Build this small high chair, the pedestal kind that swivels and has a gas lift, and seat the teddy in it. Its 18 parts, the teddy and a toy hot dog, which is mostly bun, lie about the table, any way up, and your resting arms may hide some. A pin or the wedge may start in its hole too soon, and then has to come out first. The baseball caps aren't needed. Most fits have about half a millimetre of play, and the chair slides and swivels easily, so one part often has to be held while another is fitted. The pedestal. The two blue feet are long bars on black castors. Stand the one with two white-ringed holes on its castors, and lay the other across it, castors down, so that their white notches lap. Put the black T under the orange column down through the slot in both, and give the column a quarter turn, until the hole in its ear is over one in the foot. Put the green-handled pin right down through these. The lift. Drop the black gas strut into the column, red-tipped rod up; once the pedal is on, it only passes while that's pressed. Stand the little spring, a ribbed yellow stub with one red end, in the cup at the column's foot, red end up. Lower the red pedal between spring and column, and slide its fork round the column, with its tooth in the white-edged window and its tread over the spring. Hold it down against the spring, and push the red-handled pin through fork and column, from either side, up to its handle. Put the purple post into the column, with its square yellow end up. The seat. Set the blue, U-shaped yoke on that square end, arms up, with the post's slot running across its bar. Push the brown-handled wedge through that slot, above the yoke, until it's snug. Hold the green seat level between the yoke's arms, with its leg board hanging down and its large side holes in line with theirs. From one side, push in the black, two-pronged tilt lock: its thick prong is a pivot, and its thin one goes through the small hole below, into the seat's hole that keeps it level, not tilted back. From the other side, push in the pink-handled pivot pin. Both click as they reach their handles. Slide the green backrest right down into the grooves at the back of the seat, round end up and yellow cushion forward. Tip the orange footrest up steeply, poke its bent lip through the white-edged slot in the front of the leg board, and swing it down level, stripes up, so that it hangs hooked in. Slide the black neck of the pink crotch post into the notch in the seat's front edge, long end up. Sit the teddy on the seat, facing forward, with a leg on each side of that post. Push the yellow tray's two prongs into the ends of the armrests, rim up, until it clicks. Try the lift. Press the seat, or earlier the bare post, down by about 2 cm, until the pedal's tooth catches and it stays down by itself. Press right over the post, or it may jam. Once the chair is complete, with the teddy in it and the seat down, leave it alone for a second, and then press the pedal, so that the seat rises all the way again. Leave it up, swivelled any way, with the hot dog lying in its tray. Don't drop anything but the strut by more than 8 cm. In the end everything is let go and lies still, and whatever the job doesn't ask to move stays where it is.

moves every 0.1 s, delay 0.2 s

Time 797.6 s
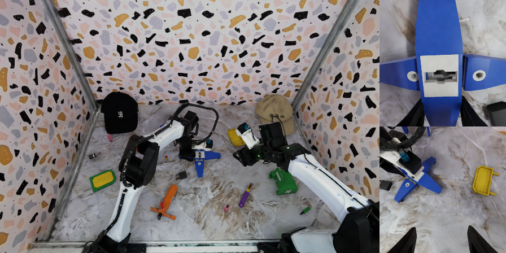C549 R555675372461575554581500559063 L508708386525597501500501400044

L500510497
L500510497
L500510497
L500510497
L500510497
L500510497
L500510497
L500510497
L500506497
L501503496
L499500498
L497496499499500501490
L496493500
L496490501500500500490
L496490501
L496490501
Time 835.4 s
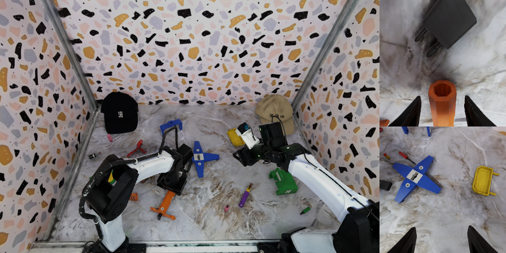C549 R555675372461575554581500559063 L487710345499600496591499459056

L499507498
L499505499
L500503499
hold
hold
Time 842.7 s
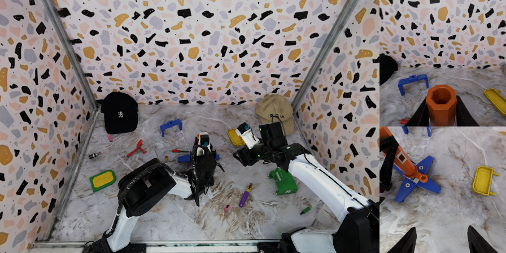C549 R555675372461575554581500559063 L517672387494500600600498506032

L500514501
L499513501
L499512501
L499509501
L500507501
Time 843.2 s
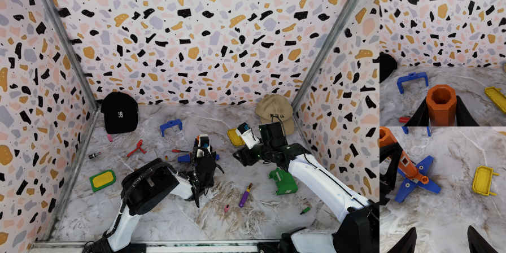C549 R555675372461575554581500559063 L517675387494500600600499506032

L500507501
L500506501
L500504501
L500502501
hold
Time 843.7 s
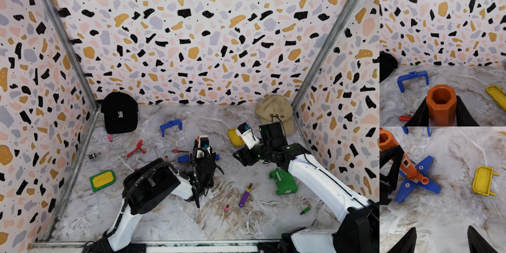C549 R555675372461575554581500559063 L517676387493500600600499507032

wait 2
L500503500
L500507501
L500509501
L500509501
L500508500
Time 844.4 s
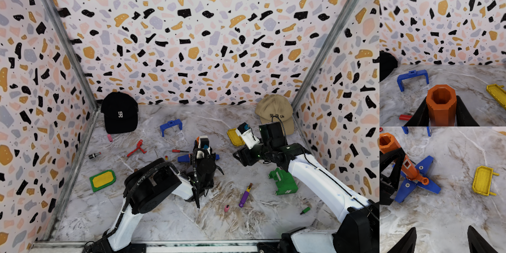C549 R555675372461575554581500559063 L517679387494501600600500506032

L500507500
L500504500
L500502500
L500503500
L500503500
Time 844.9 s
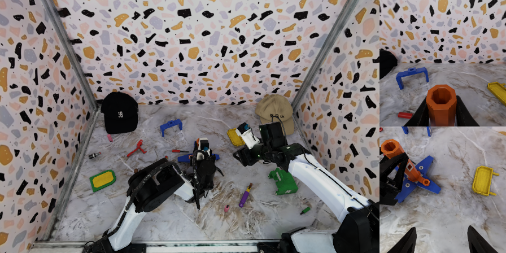C549 R555675372461575554581500559063 L517681387493501600600500507032

L500502500
L500502500
L500502500
L500502500
L500502500
L500502500
L500502500
L500502500
L500502500
L502502500499509500490
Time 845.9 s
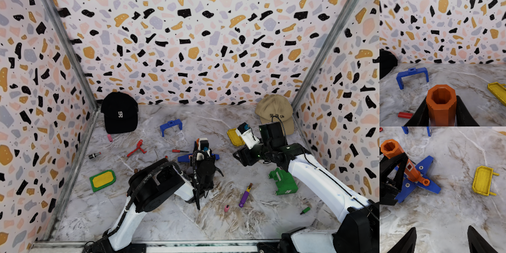C549 R555675372461575554581500559063 L517681387493500600600499507032

L503502500500517501490
L505502500499524501490
L506502501499527502490
L507502501499528503490
L506502500499528503490
L506502499499528503490
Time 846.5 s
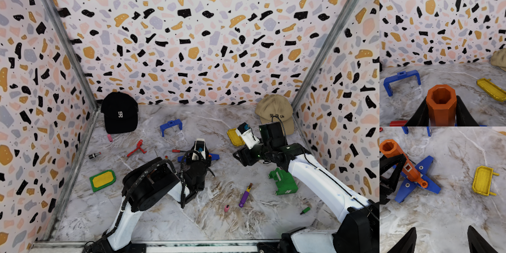C549 R555675372461575554581500559063 L517680387517499599599499483032

L506502499499528503490
L506502498499528503490
L506502497499527503490
L505502496499527504490
L506502495499527504490
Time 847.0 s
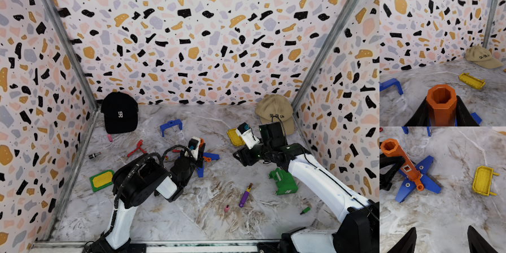C549 R555675372461575554581500559063 L517680387549498587587499451032

L505502494499528504490
L505503494499528504490
L505503494499527505490
L506503494499527505490
L506503494500527504490
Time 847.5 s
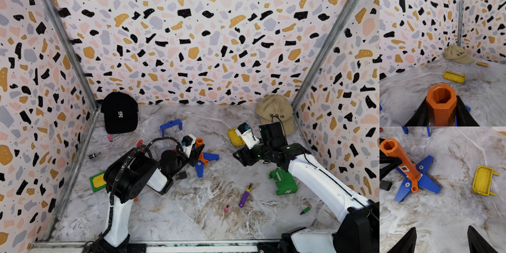C549 R555675372461575554581500559063 L517680386577498564564499423032

L505503494500528504490
L505503494501528504490
L504503494501528504490
L504503494501528504490
L504503494501527504490
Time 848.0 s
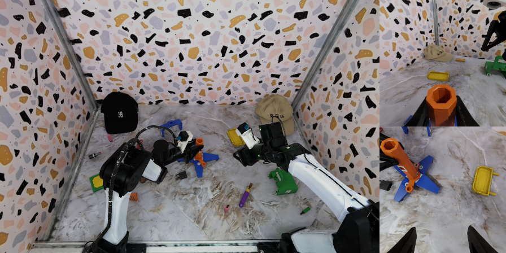C549 R555675372461575554581500559063 L517681386592499539539499408032

L503503495501526504490
L502503496501525503490
L501503496501518503490
L501503497501510502490
L501503498501504502490
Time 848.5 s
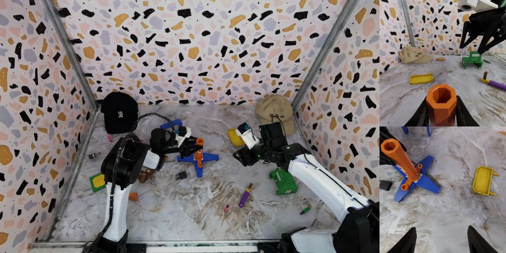C549 R555675372461575554581500559063 L518681385600500508508500400032

L500502499500503502490
L500502499
L500503499
L500503499
L500502499
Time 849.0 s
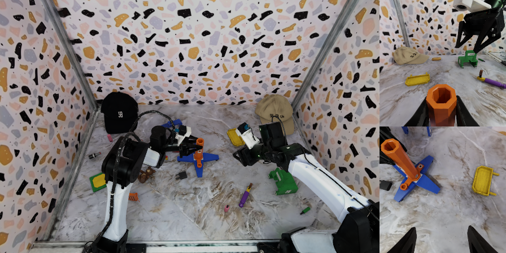C549 R555675372461575554581500559063 L518681385600501505505500400032

L500502499
L500502499
L500502499
L500502499
L500502500
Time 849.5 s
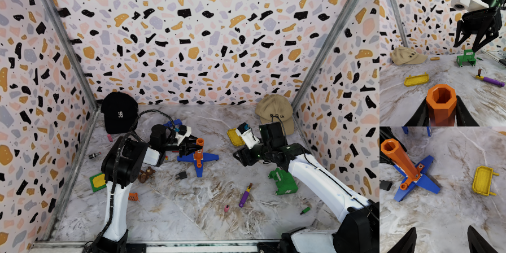C549 R555675372461575554581500559063 L518681385600501503503501400032

L500502500499499500514
L500502500499499500513
L500502500499499500510
L501496502
L501493502502499498500
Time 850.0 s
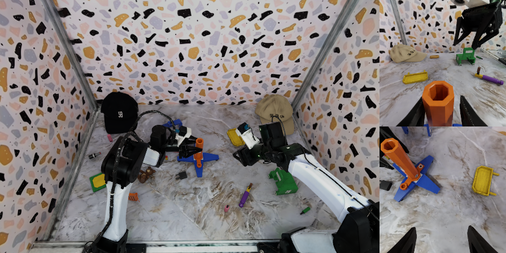C549 R555675372461575554581500559063 L517683384600503503503498400044

L501493502502499498500
R511493501497506500473 L491494500503500499500
R523486501493512500473 L481496499503500499500
R536485501491518500486 L468496503503497502500
R542490500489521500500 L459492508504494504500
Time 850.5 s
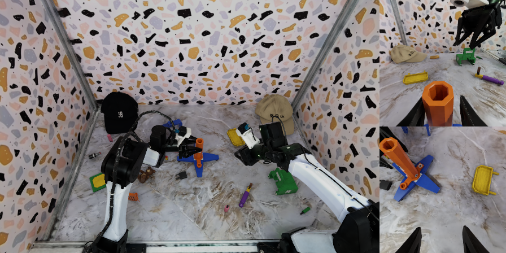C549 R557674373463576553583501556037 L516683385600502504504499400044

R533501496490517500500 L469488507505495503500
R534507492488517500500 L473481508504493508500
R537507491488519500500 L474481509502490513500
R544507490488523501500 L471482504498488518500
R546507489488524501500 L467483500497488521500
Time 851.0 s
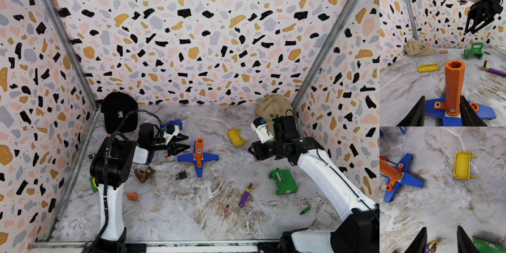C549 R571672373474581552593507535036 L503682389598510515515501401044

R544509485487524501500 L466489488494490523500
R543509483487524501500 L467495476491493525500
R540509481488523501500 L471496464488496523500
R538509480488523501500 L474492457487499520500
R527507484491517501500 L481492463489501514500
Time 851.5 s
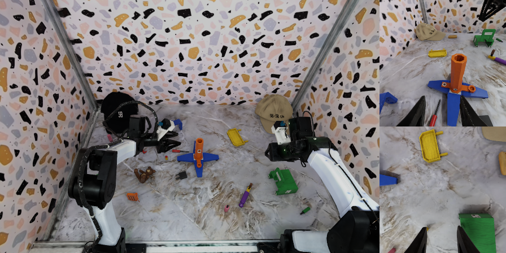C549 R591676368489588546599512501036 L490676385589538526527501404044

R527508481490518502500 L488494474492501509500
R529510478489519502500 L493496485495501505500
R534513473488523502500 L496495491498501503500
R533515470487524502500 L498490496
R531518467486524503500 L498487498
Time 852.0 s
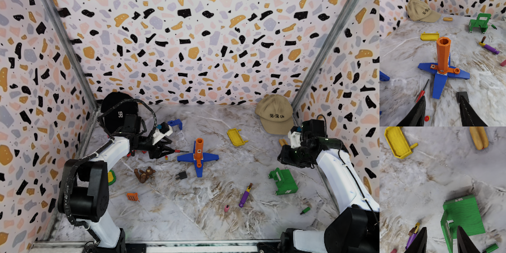C549 R602679363496592540597514478036 L487677378585549521527494404044

R529521464486524503500 L499486500503500499500
R526522461485524504500 L499487500503500499500
R524522460485524504500 L499490500
R522520459486524504500 L500494500
R520521458486524504500 L500498500
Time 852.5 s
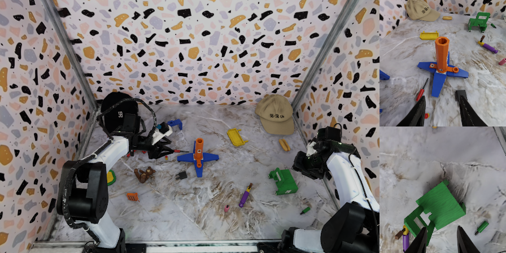C549 R615684352502596528584513448036 L486674377584549522527496404044

R517522457486524504500
R515522457486524504500
R512523457486523504500
R509522460488521504500
R505519466489517504500
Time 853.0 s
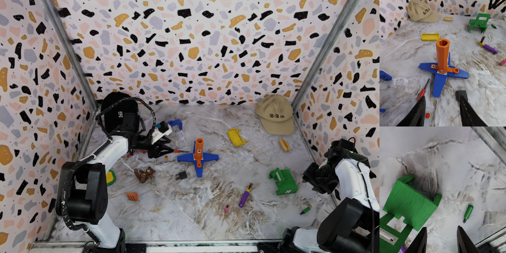C549 R624692339504599515563509423036 L486674378584549522527497404044

R501518473491512503500
R499516479493508502500
R498517481493506502500
R499514484494505502500
R500512487495505501500
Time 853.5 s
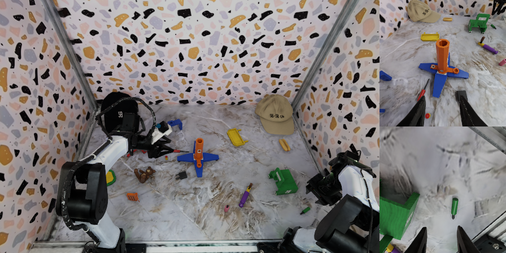C549 R625698331502600507551505414036 L486674377584549522527496404044

R499512487495504501500
R498512487495504501500
R498512486495504502500
R499511487495504501500
R499508489495503501500
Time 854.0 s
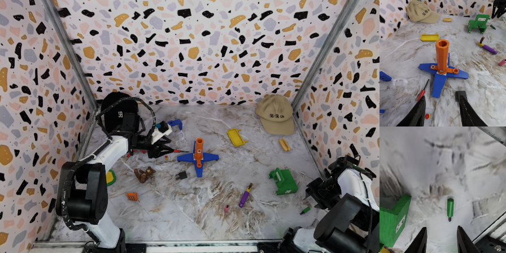C549 R626702329501600506547505412036 L486674377585549522527496404044

R498506491495502501500
R498505491496501501500
R497505491495501501500
R497505491495501502500
R497504492496501502500
